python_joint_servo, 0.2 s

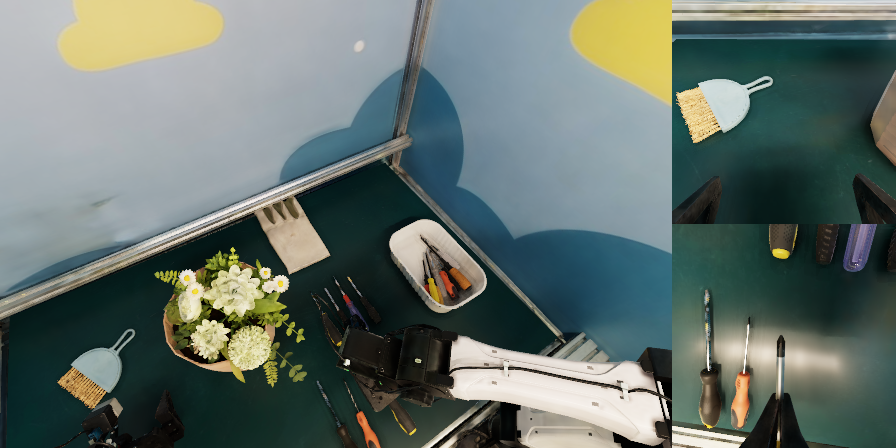R joints 43 83 58 -56 2 38, 204 -123 91, 13 7 -99, 8 -99 -6, 4. L joints 0 88 22 42 3 -1, 381 295 74, 90 -6 -43, -5 -100 3, 92. Camera 155 2 762, 50 -29 -82, -50 -87 1
right.servo_j([0.753, 1.457, 1.020, -0.978, 0.030, 0.665])
right.gripper.move(0.004)
left.servo_j([-0.005, 1.539, 0.377, 0.725, 0.055, -0.009])
left.gripper.move(0.092)

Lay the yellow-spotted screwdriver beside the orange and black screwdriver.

right.servo_j([0.798, 1.527, 0.851, -0.726, 0.067, 0.797])
right.gripper.move(0.000)
